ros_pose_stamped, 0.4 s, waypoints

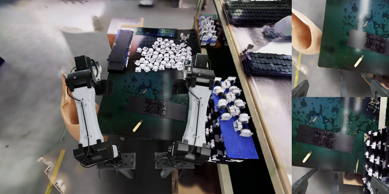R 271 -198 409, 44 2 -90, 2 -100 -1, 95. L 274 206 408, 45 -1 -89, 2 -100 2, 95. Camera -157 -19 1028, 53 1 -85, -1 -100 -2
right_pose: {position: {x: 0.2709, y: -0.1982, z: 0.4089}, orientation: {x: -0.974, y: -0.006, z: -0.228, w: 0.007}}
right_gripper: {position: 0.0946}
left_pose: {position: {x: 0.2736, y: 0.2059, z: 0.4076}, orientation: {x: 0.973, y: 0.014, z: 0.231, w: 0.006}}
left_gripper: {position: 0.0946}

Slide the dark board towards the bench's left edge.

right_pose: {position: {x: 0.2703, y: -0.2048, z: 0.3734}, orientation: {x: -0.970, y: 0.007, z: -0.242, w: 0.010}}
right_gripper: {position: 0.0933}
